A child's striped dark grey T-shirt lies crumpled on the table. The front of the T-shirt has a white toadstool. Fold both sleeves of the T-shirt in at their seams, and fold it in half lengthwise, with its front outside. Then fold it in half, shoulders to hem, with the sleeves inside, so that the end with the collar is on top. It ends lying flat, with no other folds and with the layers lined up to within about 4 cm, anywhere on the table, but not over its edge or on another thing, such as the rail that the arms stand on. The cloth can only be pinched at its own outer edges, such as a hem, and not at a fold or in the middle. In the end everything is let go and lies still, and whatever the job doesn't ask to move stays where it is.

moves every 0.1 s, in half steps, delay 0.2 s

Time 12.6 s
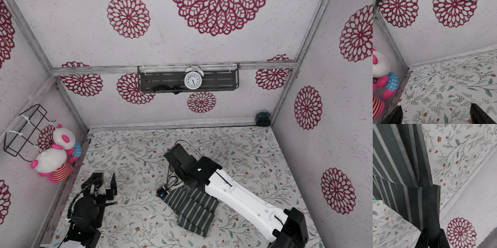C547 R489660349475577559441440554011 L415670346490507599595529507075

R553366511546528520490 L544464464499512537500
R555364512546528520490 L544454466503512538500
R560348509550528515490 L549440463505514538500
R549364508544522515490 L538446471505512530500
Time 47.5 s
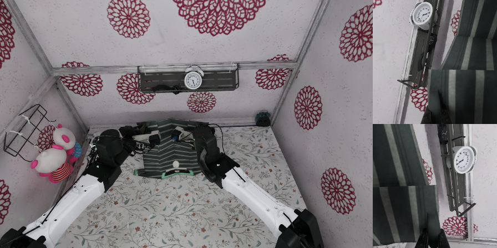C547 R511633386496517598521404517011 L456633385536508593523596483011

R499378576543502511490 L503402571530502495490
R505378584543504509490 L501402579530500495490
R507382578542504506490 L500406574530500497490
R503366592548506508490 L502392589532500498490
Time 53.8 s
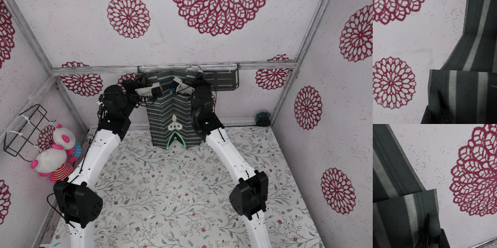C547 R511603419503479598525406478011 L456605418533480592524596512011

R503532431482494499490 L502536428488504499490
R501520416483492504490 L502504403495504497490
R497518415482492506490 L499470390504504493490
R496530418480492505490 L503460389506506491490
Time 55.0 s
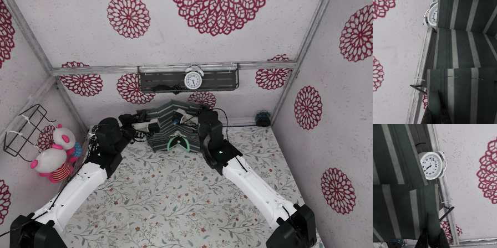C547 R512621386494510599524404511011 L456629386539505592523596485011

R498570434482498499490 L503526416495504497490
R497554448486498498490 L501514430497502495490
R499552448488498499490 L501516430497502495490
R501560447486500498490 L501526430493502496490
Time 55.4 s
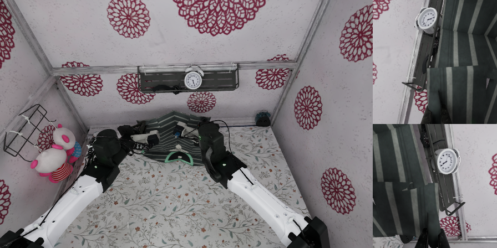C547 R513628376491517598524405518011 L457635376540509591523595481011

R500574434484498498490 L500540419490504498490
R499558448486500498490 L500528434493502496490
R503558449485500494490 L498530434491502502490
R505562448485502488490 L498538434490500508490
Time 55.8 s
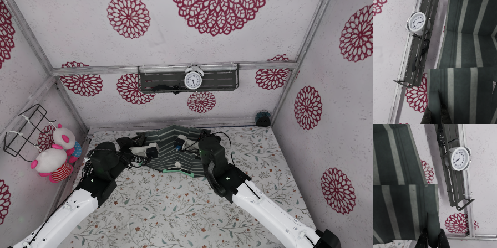C547 R513635367489522597523406524011 L457641366542513590523594475011

R506580436482502481490 L497552423486500515490
R505568450484502481490 L495542437490500514490
R508568451485504480490 L493546438490500516490
R513570450485504480490 L492554436489500520490
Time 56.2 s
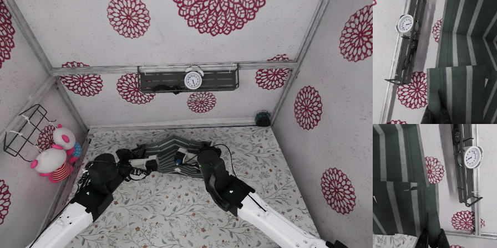C547 R513642358489528595518406530011 L457647357543520588519593469011

R514582436482504475490 L492566426486500521490
R513570450485504478490 L491552438489500518490
R515568450485504478490 L489554439489498520490
R515574448483506477490 L489558437487498519490
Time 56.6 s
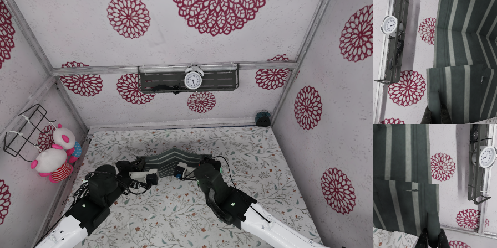C547 R513650349490535593510407536011 L457654347542529586512592463011

R516584436482504475490 L492570428486500523490
R515570448485504478490 L488558441489500520490
R519574449482506481490 L488560443486498515490
R520574447481506485490 L488564441483498510490
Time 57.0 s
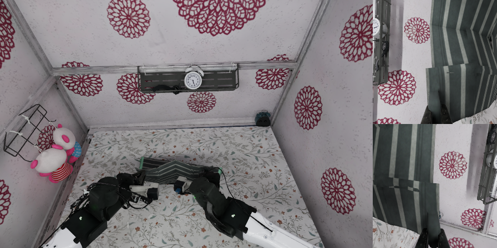C547 R513659340493542590502410543011 L457663337539539583503590457011

R518584437479506486490 L491572430480498507490
R517572449481506487490 L490560444483496504490
R519574449480508489490 L489560446483496502490
R520576445480508489490 L490564444481494501490
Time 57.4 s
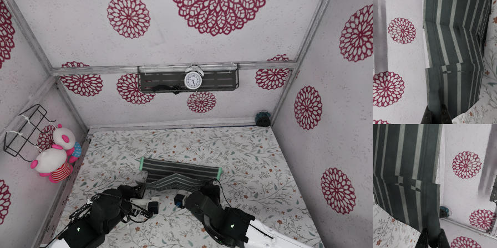C547 R513667331493550586500414550011 L457671328539547579500586449011

R521588435478506488490 L490574433479496501490
R522576448481506487490 L489560446484496500490
R523574450480506489490 L486562449482494499490
R520576447480506489490 L489564446482494499490
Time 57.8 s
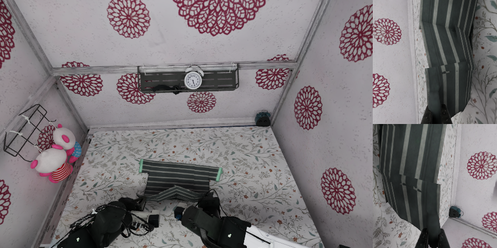C547 R514675323494557582500418557011 L457680320539553575499582442011

R519588435476504488490 L492574436479494501490
R518578447479504486490 L489562448483494502490
R520582447481506487490 L486562451481492501490
R520584445481506487490 L486564451482492499490
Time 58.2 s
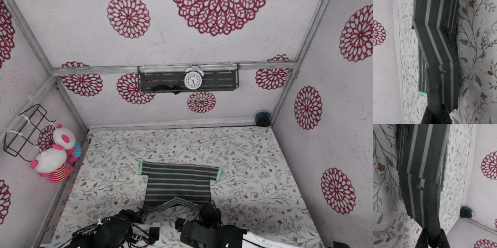C547 R514683316493563577500423564011 L458688311540560569498576435011

R520592439481504487490 L485574447480492499490
R523580452483504485490 L485564453484494500490
R522570460487504486490 L485554463485492500490
R521562466491504487490 L487546470488492499490
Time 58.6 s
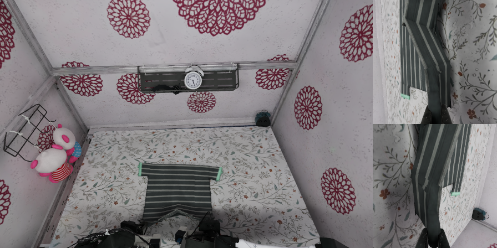C547 R514693308494569572500428569011 L457698303539567563498569428011

R521560466493502488490 L488544472490492499490
R521554472493502488490 L487542476489494501490
R520546478495504488490 L488536481491494502490
R517536484495502488490 L488528489495494503490
